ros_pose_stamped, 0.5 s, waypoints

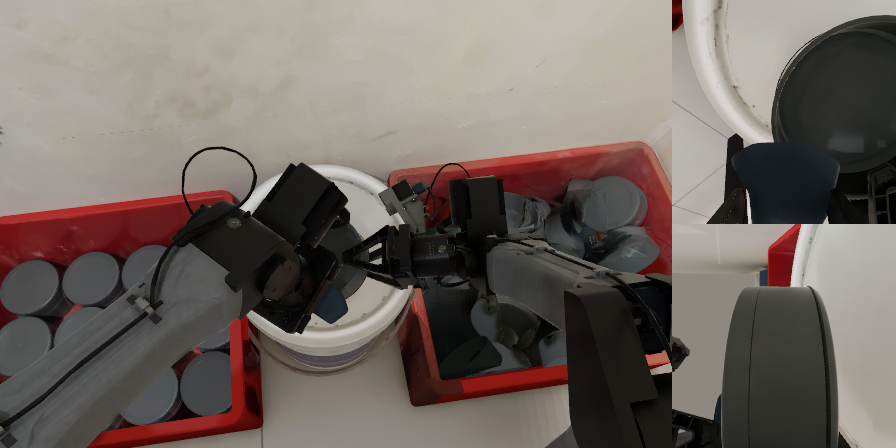R 308 -33 90, 6 95 -31, 8 -32 -94, 43. L 252 27 127, 16 -20 -97, 82 -51 24, 47. Camera 60 -4 718, 44 0 -90, -1 -100 0
right_pose: {position: {x: 0.3083, y: -0.0328, z: 0.0897}, orientation: {x: -0.811, y: -0.014, z: -0.046, w: 0.584}}
right_gripper: {position: 0.0433}
left_pose: {position: {x: 0.2518, y: 0.0271, z: 0.1272}, orientation: {x: 0.869, y: 0.477, z: 0.019, w: 0.128}}
left_gripper: {position: 0.0472}

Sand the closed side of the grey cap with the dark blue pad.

right_pose: {position: {x: 0.3082, y: -0.0309, z: 0.0893}, orientation: {x: -0.811, y: -0.013, z: -0.043, w: 0.583}}
right_gripper: {position: 0.0000}
left_pose: {position: {x: 0.2493, y: 0.0261, z: 0.1365}, orientation: {x: 0.864, y: 0.482, z: 0.030, w: 0.140}}
left_gripper: {position: 0.0041}
